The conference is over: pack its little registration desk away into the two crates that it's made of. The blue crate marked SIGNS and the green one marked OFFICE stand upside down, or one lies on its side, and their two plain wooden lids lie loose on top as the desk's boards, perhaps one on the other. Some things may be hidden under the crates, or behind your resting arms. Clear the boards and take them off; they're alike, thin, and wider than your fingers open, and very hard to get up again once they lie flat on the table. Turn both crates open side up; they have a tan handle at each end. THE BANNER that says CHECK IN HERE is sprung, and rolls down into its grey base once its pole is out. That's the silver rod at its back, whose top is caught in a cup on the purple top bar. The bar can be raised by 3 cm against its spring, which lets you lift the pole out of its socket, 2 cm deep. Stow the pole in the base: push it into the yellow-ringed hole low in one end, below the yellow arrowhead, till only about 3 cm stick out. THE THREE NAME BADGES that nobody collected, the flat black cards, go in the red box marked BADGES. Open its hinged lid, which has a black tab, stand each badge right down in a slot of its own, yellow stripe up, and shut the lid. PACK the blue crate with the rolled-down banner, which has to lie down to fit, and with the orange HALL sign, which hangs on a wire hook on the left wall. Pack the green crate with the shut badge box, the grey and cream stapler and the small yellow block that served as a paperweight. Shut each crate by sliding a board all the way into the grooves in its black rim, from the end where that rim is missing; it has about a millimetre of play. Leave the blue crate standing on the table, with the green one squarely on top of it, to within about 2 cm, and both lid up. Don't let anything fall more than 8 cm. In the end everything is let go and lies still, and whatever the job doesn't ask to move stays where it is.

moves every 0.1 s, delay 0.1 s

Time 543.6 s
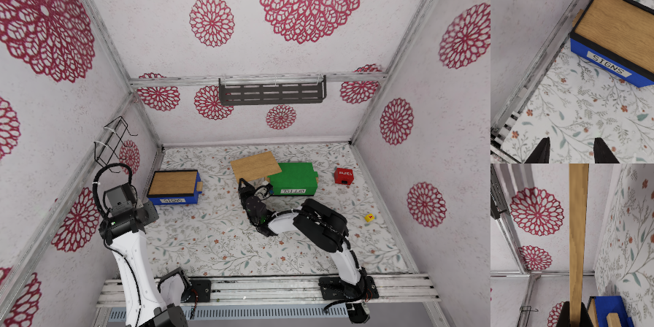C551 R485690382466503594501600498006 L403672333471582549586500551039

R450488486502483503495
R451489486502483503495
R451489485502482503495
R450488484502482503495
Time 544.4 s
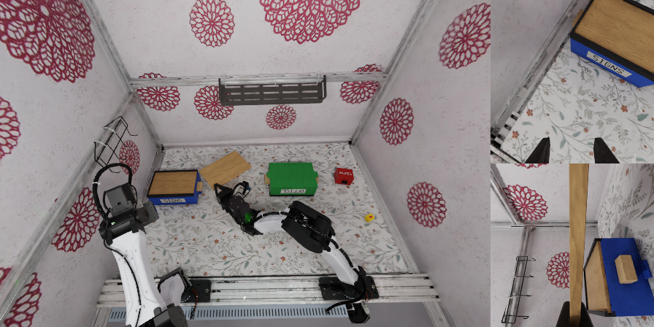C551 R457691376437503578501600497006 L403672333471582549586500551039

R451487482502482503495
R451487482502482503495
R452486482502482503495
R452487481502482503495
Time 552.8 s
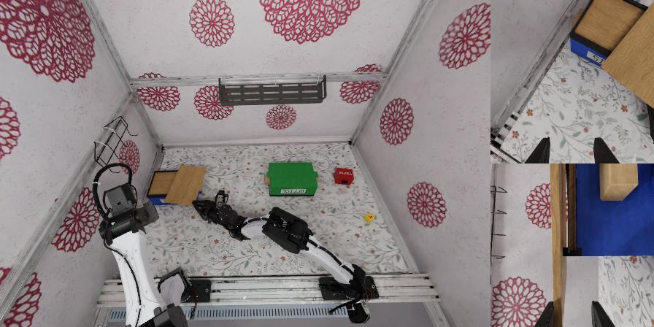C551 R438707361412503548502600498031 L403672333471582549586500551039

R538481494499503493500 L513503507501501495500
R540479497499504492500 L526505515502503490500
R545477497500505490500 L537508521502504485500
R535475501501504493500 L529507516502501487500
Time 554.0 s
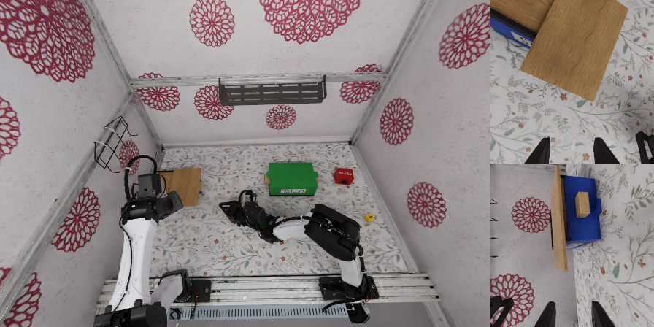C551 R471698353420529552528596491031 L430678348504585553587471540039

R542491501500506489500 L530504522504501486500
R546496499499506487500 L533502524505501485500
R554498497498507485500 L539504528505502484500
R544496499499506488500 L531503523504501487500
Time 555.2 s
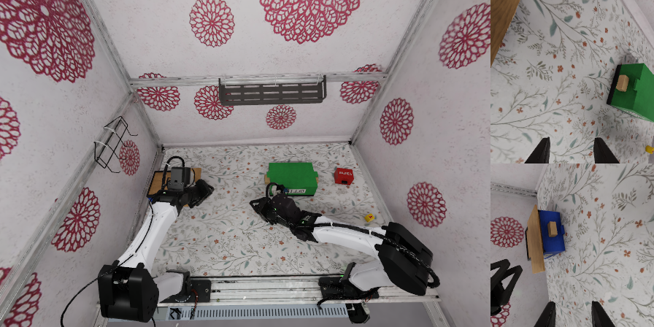C551 R506688351437551558552584483031 L461686366542573554571436531039

R548504493497505486500 L533499523505503485500
R550508491496505484500 L535497525506503484500
R557506491496506483500 L542499528506504482500
R547505491497505486500 L533499522505503486500
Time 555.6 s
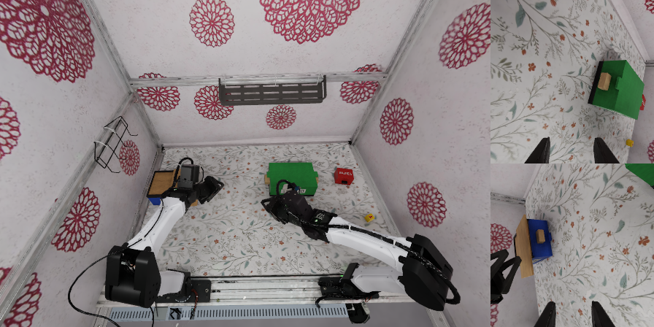C551 R516687350443557559559579480031 L470687372552566554564428527039

R547505490497505485500 L534498522505503485500
R550505490496505484500 L536495524506503484500
R557501491497506483500 L542497528506504482500
R546497493498505487500 L533498522505503485500
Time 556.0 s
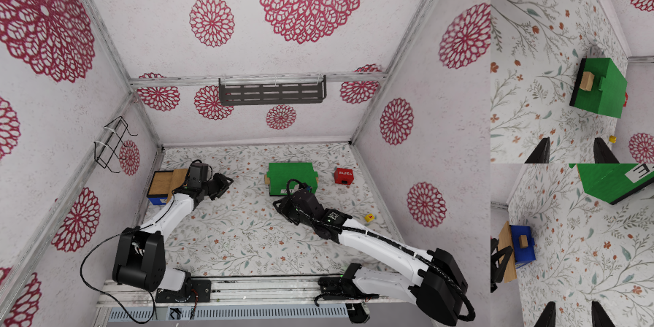C551 R528687348453565559567570475031 L481690377561558553554420525039

R544494492499504487500 L533495522506503485500
R547495491498504486500 L535492524507504483500
R554494491498505485500 L542494526507505482500
R543493491498504488500 L534494521506504485500
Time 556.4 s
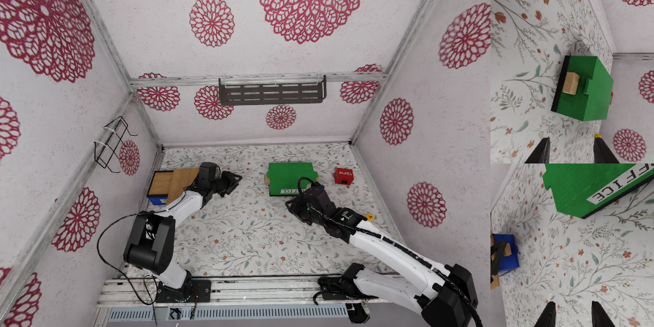C551 R540685347462571560572563471031 L490694383570549552544413523039

R543494489498503487500 L534488523507504484500
R545496487497503486500 L536482527509504483500
R553494486497504485500 L541485530510504482500
R542494487498502488500 L533487522508504485500
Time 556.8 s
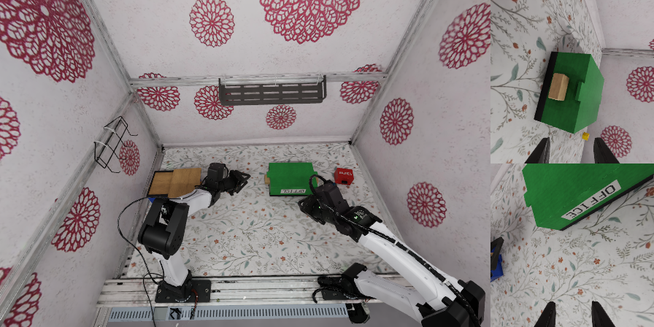C551 R552683346472575560577555467031 L500697389577539550534408520039

R541495486497502488500 L525494517507503487500
R543496485496501487500 L520498515508502489500
R549494485496502486500 L520506517508502489500
R538494486497501489500 L517505513507502491500
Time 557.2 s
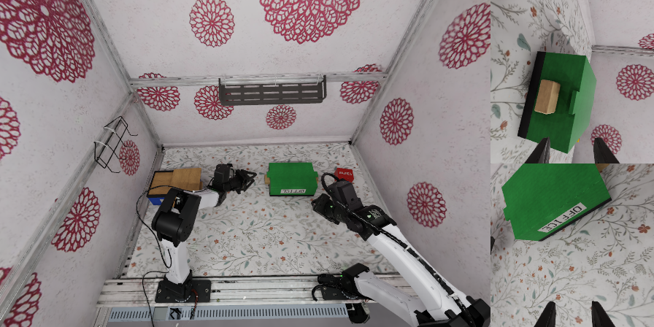C551 R565681345483579559581546463031 L506702393581532550526405518039

R536494484497500488500 L512511509506502493500
R538495483496500488500 L508513507507501495500
R546493483496502487500 L507522507507501495500
R536493484497501489500 L506521504505501497500
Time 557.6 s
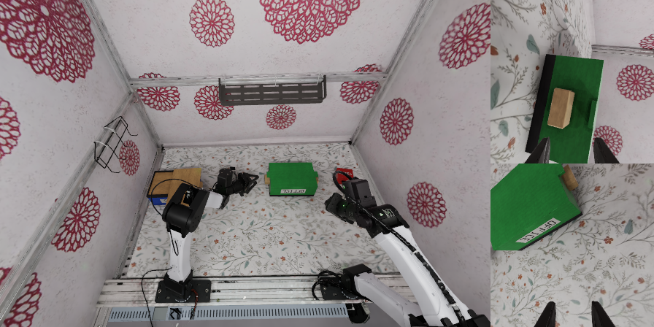C551 R577679344493581558583536459031 L508710394582528550523404517039

R534494483497499489500 L505510503505501497500
R536494483497499488500 L504495502505501497500
R545492483496501487500 L504489502506501497500
R532492485497500489500 L504492501504501498500
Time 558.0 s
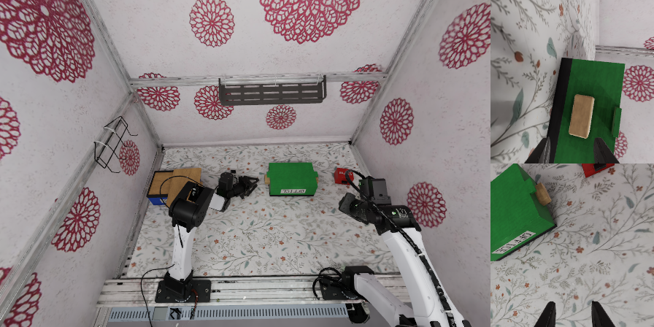C551 R590677342504583556585527455031 L508714395582527550522404516039

R530492485497499489500 L504494500503501498500
R533494485496499488500 L504495500503501498500
R541494484495502488500 L503495500503501498500
R531494486496500490500 L503495500503501498500
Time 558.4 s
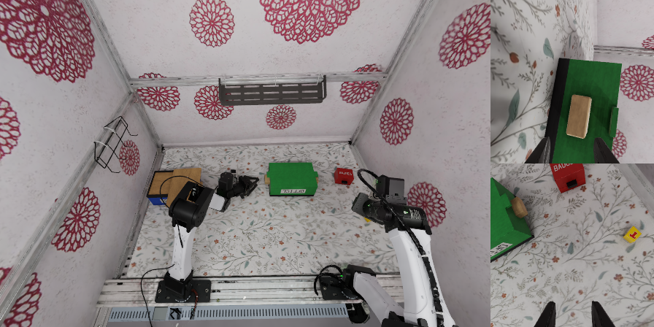C551 R602674339515583555586517451031 L508714395582527550522404515039

R524494487496498491500 L503496500503501498500
R520496488497498492500 L503496500502501498500
R519495488497499493500 L503496500502501498500
R517495489498500494500 L503497500
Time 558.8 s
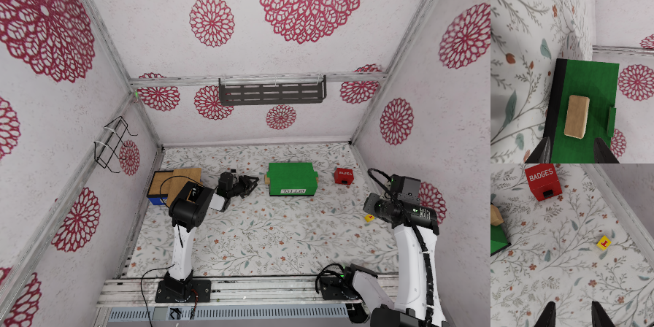C551 R610674338522583552586508450031 L508714395582526550522403515039

R513495491498500495500 L503497500
R510495492499500496500 L503497500
R508495493499500496500 L503497500
R509495493500500496500 L503497500
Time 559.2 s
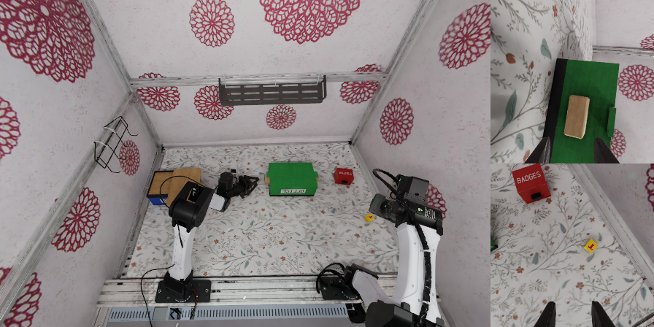C551 R614673337525583550587504450031 L508713395582526550521403515039

R509495493500500496500 L503498500
R509495494500501497500 L502500499
R506495495 L502501499
R503495496
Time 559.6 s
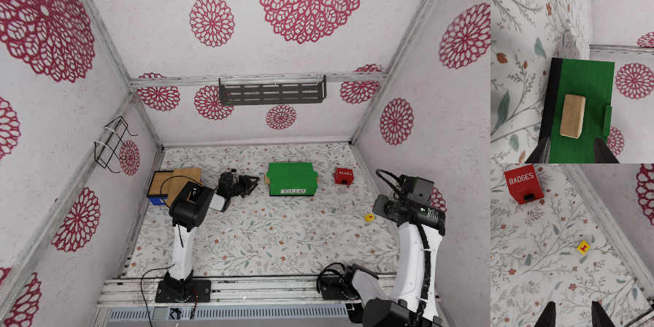C551 R617673336527583549587501450031 L509713395583524550520403513039

R501495496
R499495496
R500496495
R500496495
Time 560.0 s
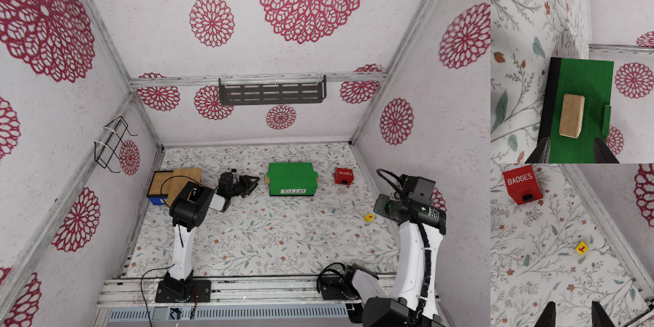C551 R617673336527583549587501451031 L509713395583524550520403513039

R499496495
R499496496
R499496496
R500496495
R500496495
R499496495
R499496496
R499496496
R500496495
R500496495
R499496495
R499496496
R499496495
R500496495
R499496495
R499496496
R499496495
R500496495
R500496495
R499496495
R499496495 L504501502
R499496496 L509502504
R499496495 L513502507
R499496495 L514500509
R500496495 L513499511
R499496495 L512499511
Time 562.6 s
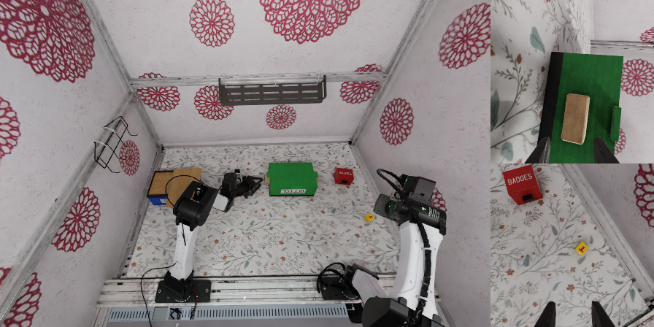C551 R617673336527583549587501451031 L514714395584524548520403512039

R499496495 L507500509
R499496495 L503500507
R499496495 L500499506
R499496495 L499498506
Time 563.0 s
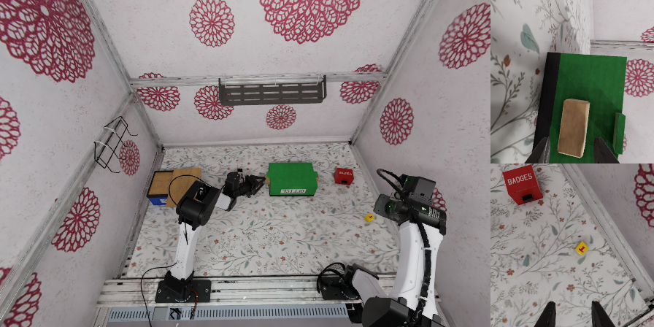C551 R617673336527583549587501451031 L516715396584524548520403513039

R499496496 L502499508
R499496496 L506499509
R499496496 L505499509
R499496496 L506500508
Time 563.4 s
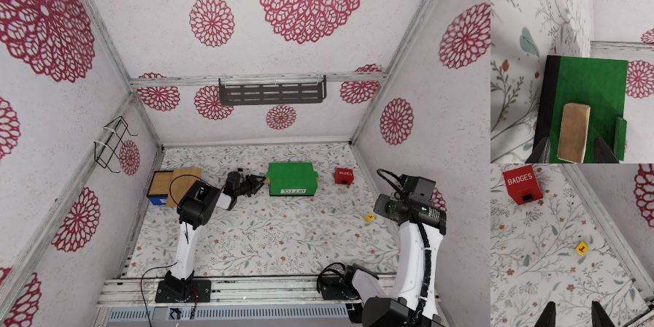C551 R617673336527583549587501451031 L518715397584524548520403512039

R499496496 L505500508
R499497496 L506500509
R499498496 L506500509
R500501497 L506500509
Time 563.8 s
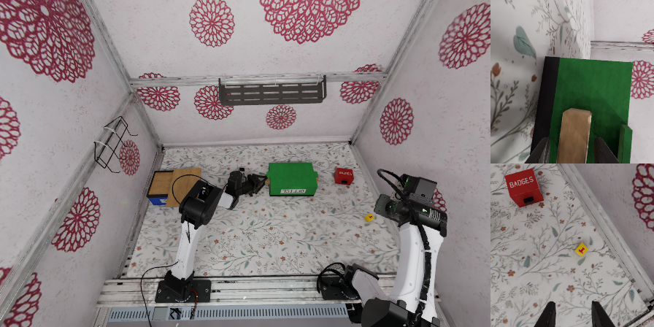C551 R617671336528581551587501451031 L520716398584524548520403512039

R500502497 L506500509
R500502497 L503500507
R499502498 L501499506
R499502498 L500499505
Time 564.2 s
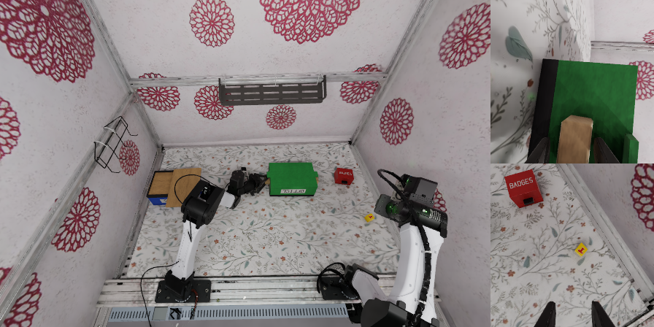C551 R617671336528581551587501450031 L521716399584524548520403513039

R499502498 L500498505
R500502498 L500498505
R500502498 L500498505
R500502498 L500498505
R499502498 L500498505
R499502498 L500498504
R499502498 L499499503
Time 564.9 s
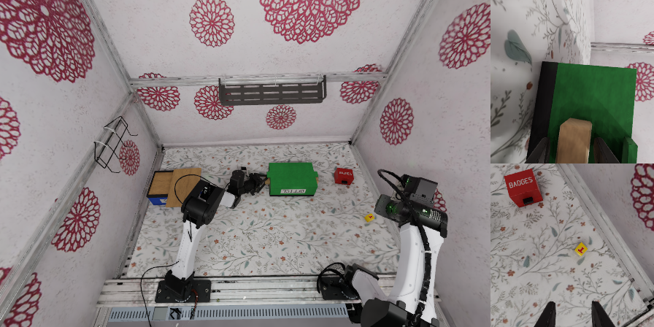C551 R617671335528582550587501450031 L521716400584524549520403513039

R500501498
R500501498
R500501499
R499501499
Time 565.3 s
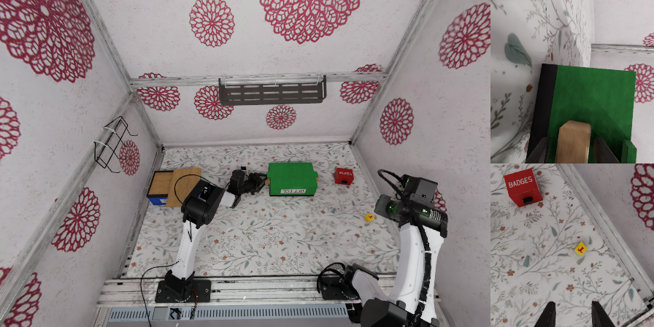C551 R617671335528582550587501450031 L521716401583524550520403513039

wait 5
L503497501502500499500
L505493502504500497500
L507490503506499496494
L509485503508499494494
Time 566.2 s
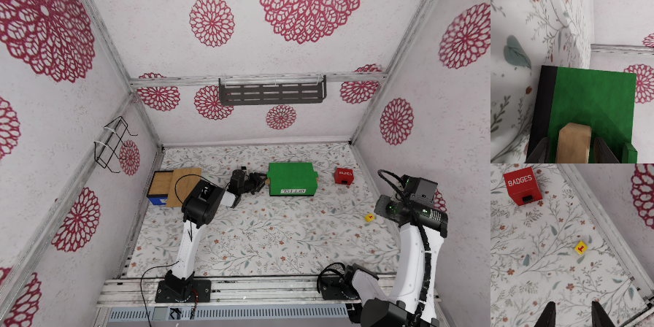C551 R617671335528582550587501450031 L521716401583523550519403512037

L510482503509499494493
L511479504510500493500
L508482503508500494500
L505483502507500495500
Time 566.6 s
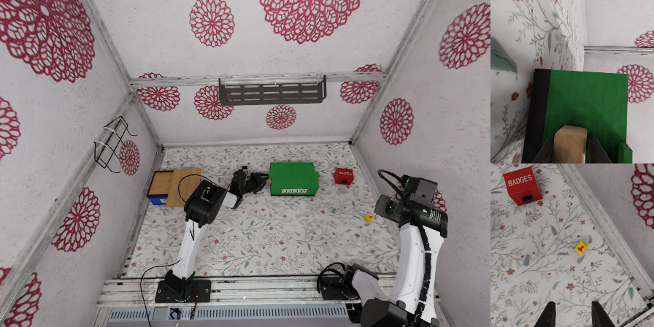C551 R617671335528582550587501450031 L524714402584518552516402508030

L503485501506500497500
L503485500505500497500
L503486500505500497470
L503486500505500497470
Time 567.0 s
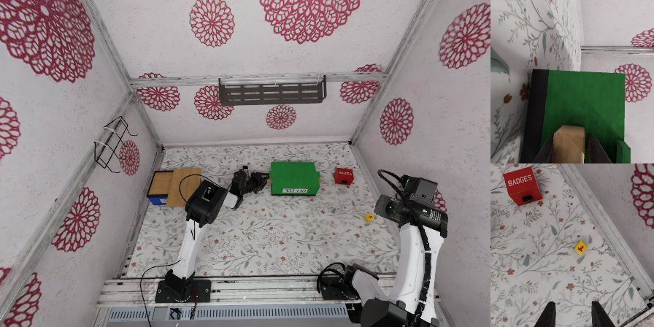C551 R617671335528582550587501450031 L524713403583515553514401506024

L502490499504501498477
L502491499503501499477
L502491498503501499477
L502481498503501499490
L502469498503501499490
L502459498503501499490
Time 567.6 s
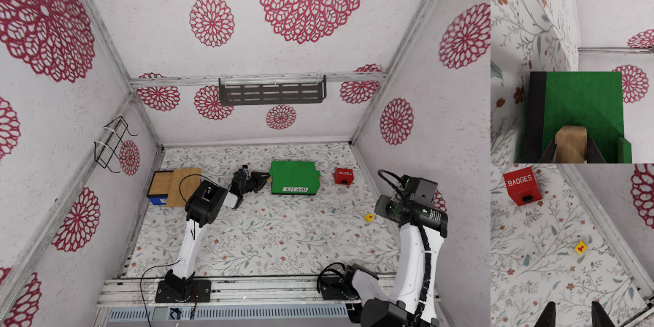C551 R617671335528582550586501450031 L524713403583515553514401506024

L502449498503501499490
L502442498504501498490
L502438498505501498490
L501438498505501497490
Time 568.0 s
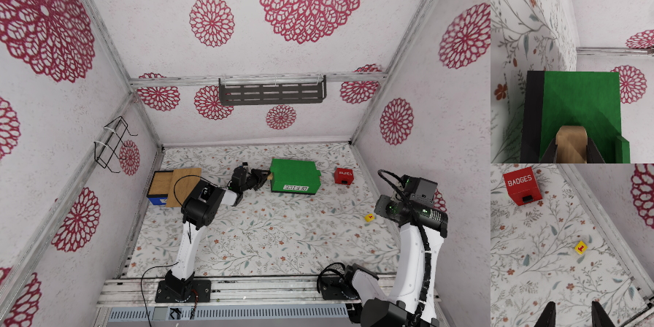C551 R617671335528582550586501450031 L524705403583518553516402509022

L502436499506501497490
L502432499507501496490
L502429499507501496490
L501428498508501496490
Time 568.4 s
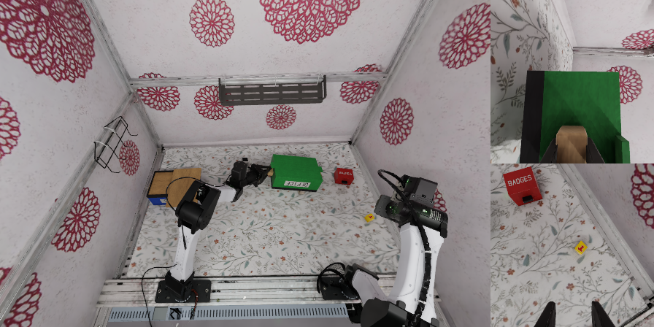C551 R617671335528582550586501450031 L524697403583519553516402510022

L500428497507501496490
L500440497507501496490
L500452497507501496490
L500462496507501496490
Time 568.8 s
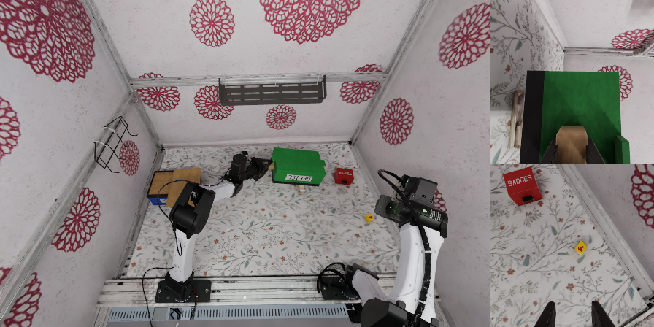C551 R617671335528582550586501450031 L524687403583518553516402509022

L500467496506501496490
L500465496507501496490
L500464497508501496490
L500463497508501496490
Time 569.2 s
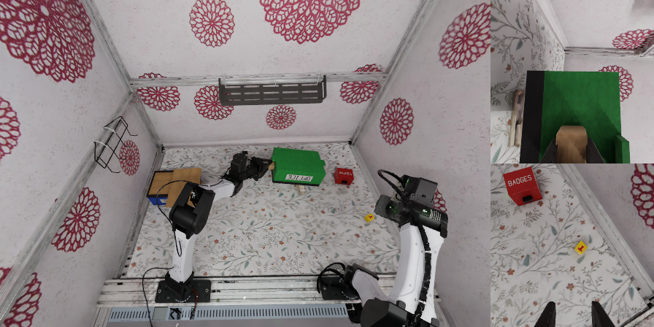C551 R617671335528582550586501450031 L524688403583520552517402511022

L500463497508501496490
L500462497508501495490
L501462497509501495490
L501461497509501495490
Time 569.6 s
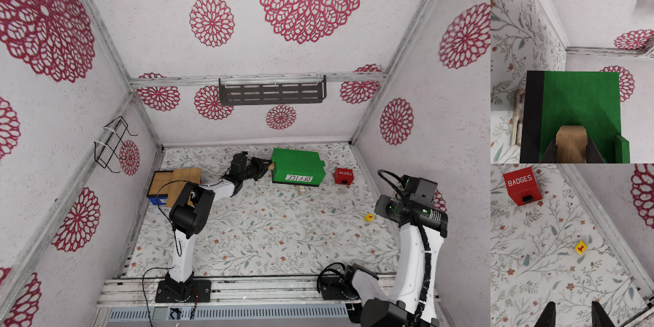C551 R617671335528582550586501450031 L524688403583521552517402511022

L500461497509501495490
L500461497509501495490
L501461497509501495490
L500461497509501495490
L500461497509501495490
L500461497509501495490
L501461497509501495490
L500461497509501495490
L501463497509501495490
L501466498508501496490
L501468498508501496490
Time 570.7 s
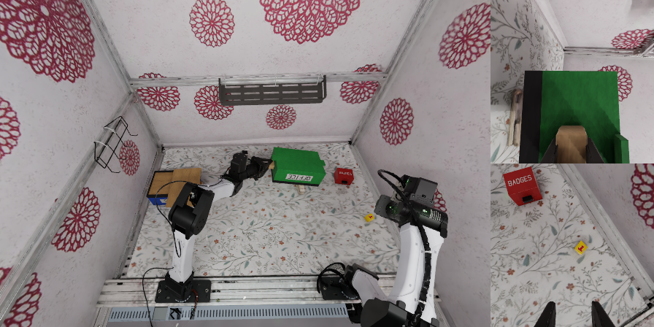C551 R617671335528582550586501450031 L524687403583520552517402510022

L501468498508501496490
L501468498508501496490
L501468498508501496490
L501448498508501496490
L500431498507501496490
L500420498506501497490
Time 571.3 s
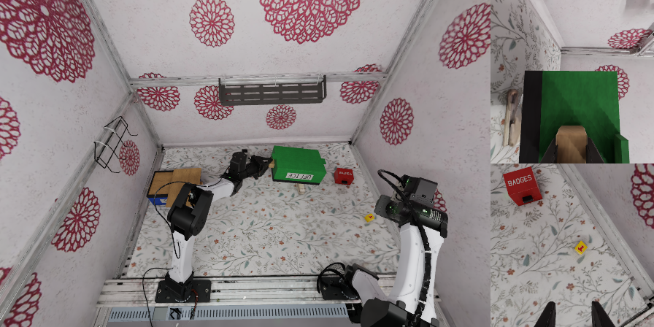C551 R617671335528582550586501450031 L524679403583516553515401507022

L499423497503501498490
L499439495500501501490
L499456495497501503490
L503476491501503508490
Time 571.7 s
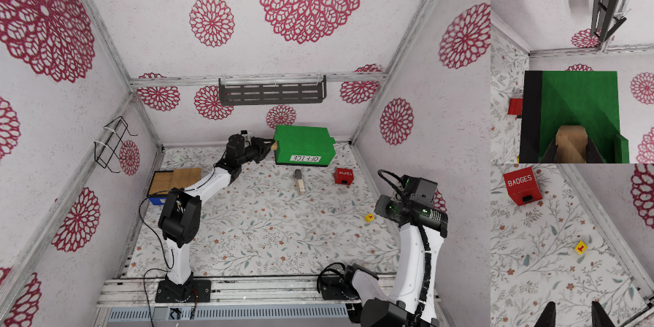C551 R617671335528582550586501450031 L524650403584507554510401497022

L507487486506505511490
L513499479515508516490
L517503473522511518490
L518503470528513519490
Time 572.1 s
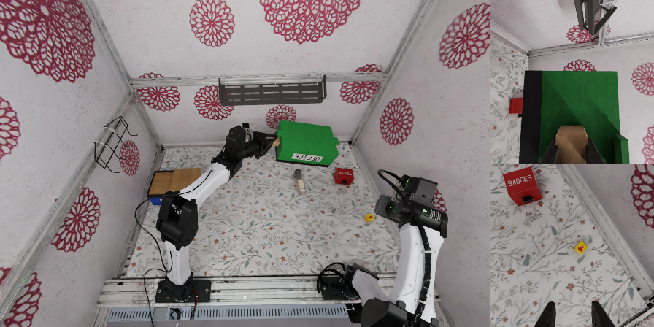C551 R617671335528582550586501450031 L527647399586511550521403486022

L517503470532513519490
L514506471534513519490
L513510473534513519490
L512512473535513518490
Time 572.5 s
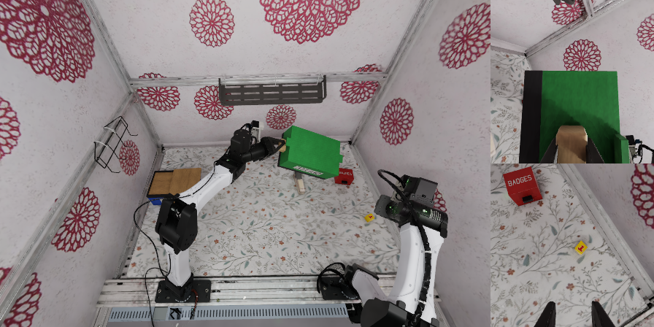C551 R617671335528582550586501450031 L533646391590511542532418453022

L512512473536513518490
L512510472537513517490
L512506471538513515490
L511506471538513514490
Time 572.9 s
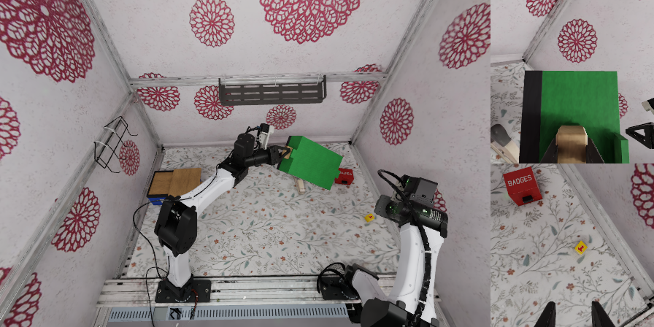C551 R617671335528582550586501450031 L537648384593513534535445425022

L510507471539513513490
L510506472540513512490
L510506472540514511490
L510505471541514510490
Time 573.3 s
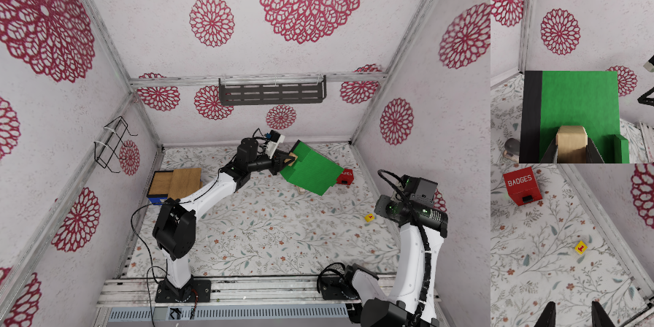C551 R617671335528582550586501450031 L540649375596514526529479406022

L509504471541514509490
L508504470541514508490
L508504471541514508490
L507505470541514507490
